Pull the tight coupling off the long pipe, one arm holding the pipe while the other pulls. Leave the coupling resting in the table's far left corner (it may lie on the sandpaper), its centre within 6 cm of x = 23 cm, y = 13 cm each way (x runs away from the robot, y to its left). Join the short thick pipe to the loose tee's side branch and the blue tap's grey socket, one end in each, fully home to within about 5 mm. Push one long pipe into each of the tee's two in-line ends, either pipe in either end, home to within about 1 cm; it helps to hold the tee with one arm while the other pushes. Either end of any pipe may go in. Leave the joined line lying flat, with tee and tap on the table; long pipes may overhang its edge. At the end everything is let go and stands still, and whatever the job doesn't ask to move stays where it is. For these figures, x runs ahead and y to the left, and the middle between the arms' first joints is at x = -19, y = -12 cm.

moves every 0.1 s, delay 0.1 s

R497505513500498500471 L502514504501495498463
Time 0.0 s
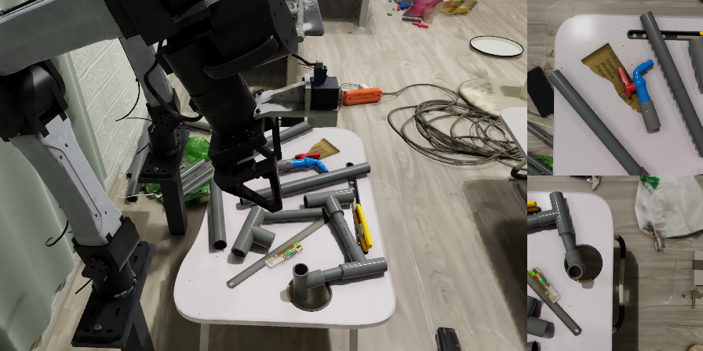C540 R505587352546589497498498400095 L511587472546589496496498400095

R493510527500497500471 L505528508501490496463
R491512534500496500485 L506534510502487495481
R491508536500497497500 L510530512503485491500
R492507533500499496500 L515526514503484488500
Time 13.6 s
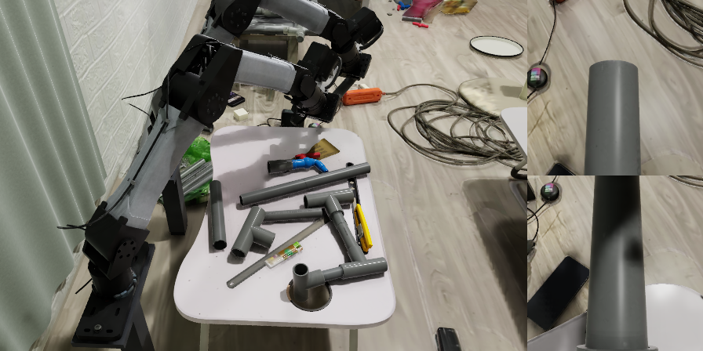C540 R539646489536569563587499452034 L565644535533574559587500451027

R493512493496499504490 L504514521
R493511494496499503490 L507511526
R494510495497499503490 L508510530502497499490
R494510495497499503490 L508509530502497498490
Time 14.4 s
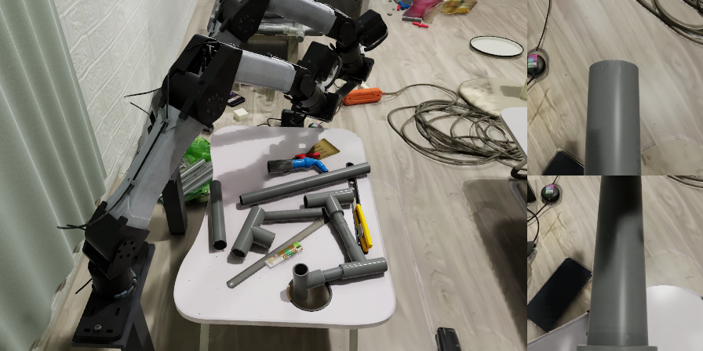C540 R539646489536569563587499451034 L567648535528580553586503449027

R493512493496499504490 L512501540507495493490
R497506497 L507506528504497497490
R502497502 L507514514
R509487508505500495490 L503524506501501504490
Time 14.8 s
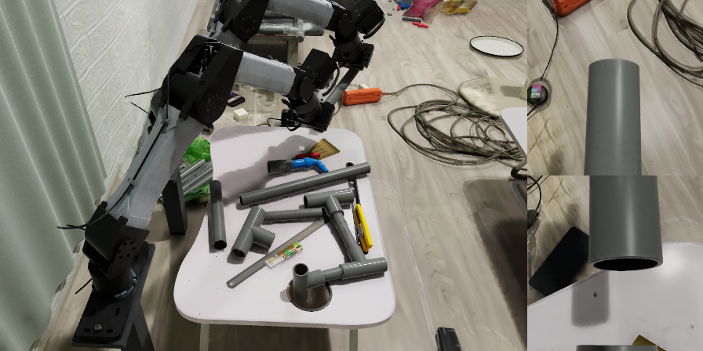C540 R535652485529577557588502452034 L569641547533573559589497454027

R510486509505500494490 L500531503500501506490
R510486509505500494490 L498532501499501507490
R509487508505500495490 L498532501499501507490
R508489507504501496490 L498531501499501507490
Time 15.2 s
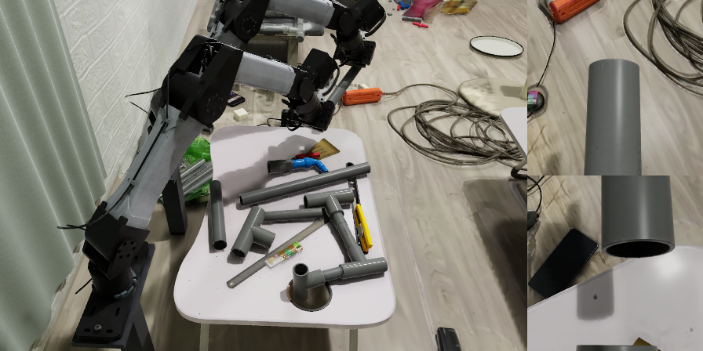C540 R535651486531575558588501452034 L570640547534572560589496454027

R506491505503501497490 L498530501499501506490
R504493503 L498525501499501506490
R503496501 L499515501500500504490
R502498500 L500504501
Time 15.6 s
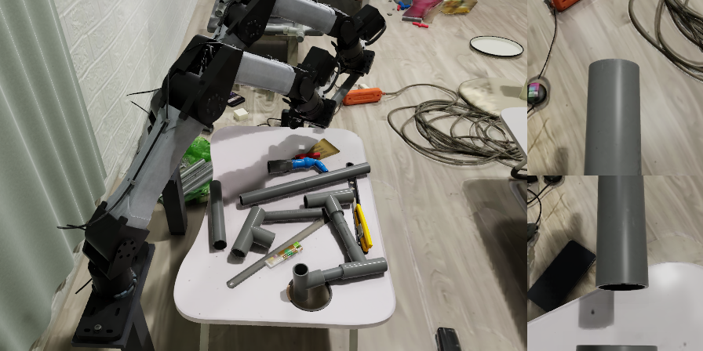C540 R537650487532573560588500453034 L570648547531575558588499453027

L500497501
L499495501
L499498500
L499498500
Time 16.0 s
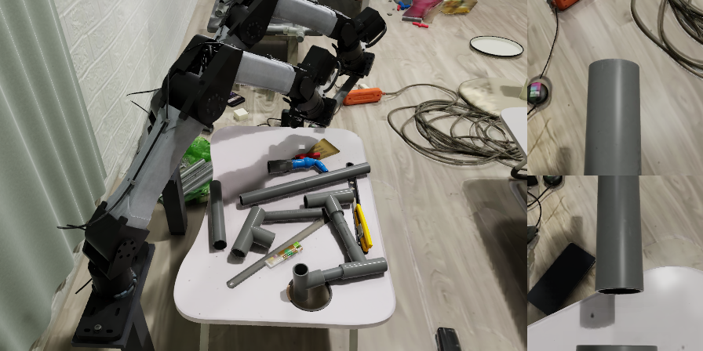C540 R537649488533573560588500452034 L570648548530575559589501454027

L499498500
L499498500
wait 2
L500498499
L500498500
L497494501500508499490
L494491503500517499490
